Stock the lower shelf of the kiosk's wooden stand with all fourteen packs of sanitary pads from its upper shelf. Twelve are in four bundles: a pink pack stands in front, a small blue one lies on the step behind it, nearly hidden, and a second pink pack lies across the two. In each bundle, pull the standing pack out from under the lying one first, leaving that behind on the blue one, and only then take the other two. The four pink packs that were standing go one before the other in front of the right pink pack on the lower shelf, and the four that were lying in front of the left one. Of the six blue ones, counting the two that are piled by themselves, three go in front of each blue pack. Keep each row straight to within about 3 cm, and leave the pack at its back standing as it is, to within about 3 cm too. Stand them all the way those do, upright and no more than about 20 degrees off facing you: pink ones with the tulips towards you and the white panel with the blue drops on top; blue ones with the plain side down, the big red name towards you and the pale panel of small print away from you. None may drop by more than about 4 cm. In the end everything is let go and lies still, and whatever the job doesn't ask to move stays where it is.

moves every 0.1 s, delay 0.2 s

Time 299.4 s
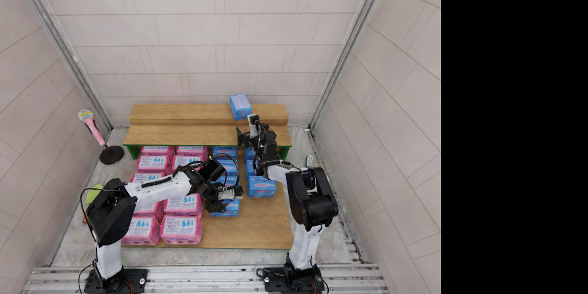C551 R530661413470506595405507470093 L507698336546589499505499600057

R500499515502505506500
R500501514502504505500
R499501513501504504500
R499501513501503504500
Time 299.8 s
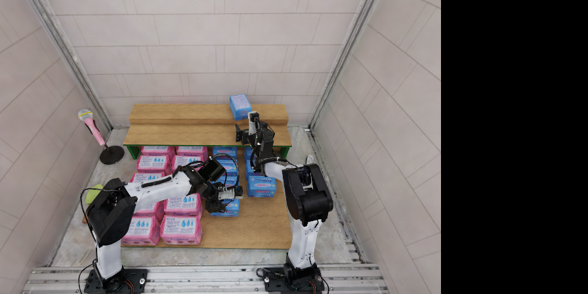C551 R530661417474505596403502474093 L507698336546589499505499600057

R498501512501503503500
R499504509501502502500
R499507506
R499507505
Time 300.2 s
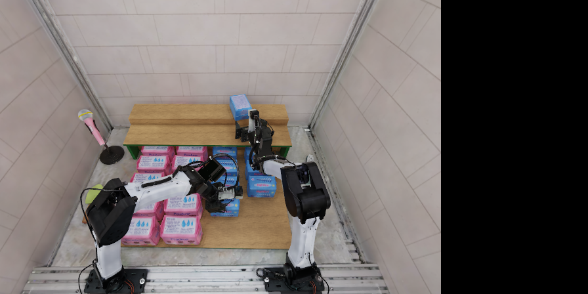C551 R529660420475503597403500475093 L507698336546589499505499600057

R500506505
R500505504
R500504504
R500499502
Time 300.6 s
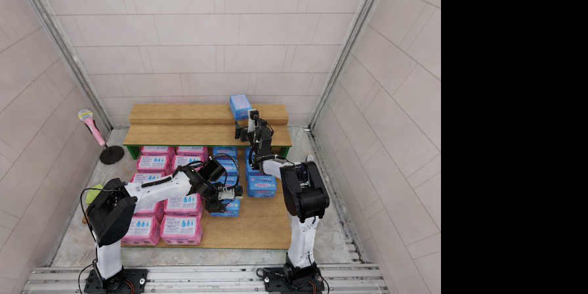C551 R529661421476504597403500476093 L507698336546589499505499600057

R500496501
R500495500
R500497500
hold
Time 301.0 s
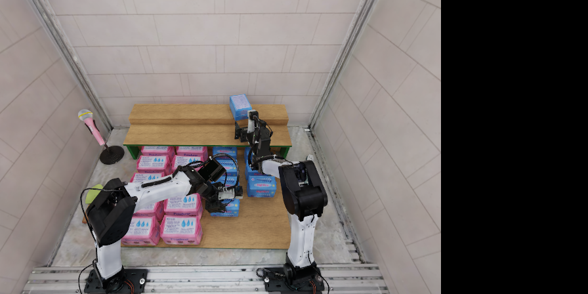C551 R529663422477504597403499477093 L507698336546589499505499600057

hold
hold
hold
R498500505 L501499499500500499518
R497500509 L501499499500500499518
